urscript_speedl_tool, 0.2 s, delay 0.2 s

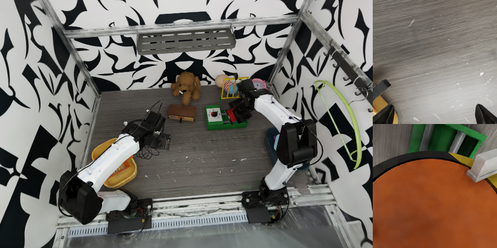R 228 792 587, -18 92 34, 42 39 -82, 62. L -145 769 421, 6 91 41, 99 0 -15, 85. Camera 940, -2 83 56, 100 2 0

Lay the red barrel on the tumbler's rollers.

speedl(in_tool([0.013, -0.011, 0.003, -0.05, -0.16, 0.27]), a=5) # right
rq_move(194) # right
speedl(in_tool([0.000, 0.000, 0.000, 0.00, 0.00, 0.00]), a=5) # left
rq_move(0) # left
